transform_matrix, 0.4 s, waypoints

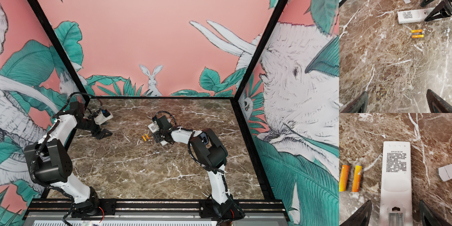R 406 10 29, 47 35 -81, 61 -79 1, 70. L 368 294 143, 33 -54 -78, -84 -54 1, 84. Camera -119 -57 880, 63 0 -77, 1 -100 0
right matrix: 0.635 0.610 0.475 0.406 0.496 -0.793 0.355 0.010 0.593 0.011 -0.805 0.029; gripper: 0.070
left matrix: 0.425 -0.842 0.332 0.368 -0.649 -0.539 -0.537 0.294 0.631 0.013 -0.775 0.143; gripper: 0.084

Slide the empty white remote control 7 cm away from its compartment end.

right matrix: 0.647 0.603 0.467 0.406 0.499 -0.798 0.339 0.009 0.577 0.014 -0.817 0.022
left matrix: 0.425 -0.842 0.332 0.368 -0.649 -0.539 -0.537 0.294 0.631 0.013 -0.776 0.143
